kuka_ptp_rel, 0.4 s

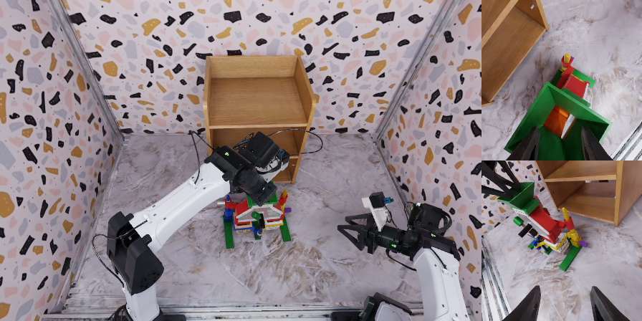R joints -24 52 37 -47 -65 -40, 220 -244 189, 55 73 -41, 65 -68 -34, 50. L joints -47 102 105 -62 2 4, 299 -13 239, 33 -36 -88, -77 -64 -3, 41. Camera -127 69 883, 64 -3 -77, -2 -100 2

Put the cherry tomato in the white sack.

R: GRIP(49.9)
L: PTP_REL {A1 0.63, A2 2.03, A3 4.40, A4 -5.41, A5 -0.48, A6 0.09}
L: GRIP(40.4)
